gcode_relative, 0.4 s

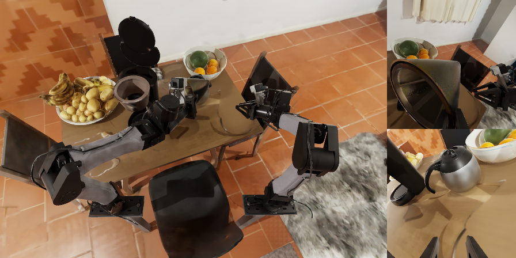R 400 -215 141, 54 76 -35, 63 -65 -42, 32. L 326 -1 289, 82 -53 -20, -45 -83 34, 11. Camera -186 19 885, 53 -2 -85, -1 -100 2

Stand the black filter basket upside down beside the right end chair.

T1 G91 G1 X8.2 Y3.0 Z-11.5 A6.2 B14.0 C-2.9 S39.7
T2 G91 G1 X11.5 Y-28.7 Z-35.2 A-16.1 B4.8 C0.1 S0.0
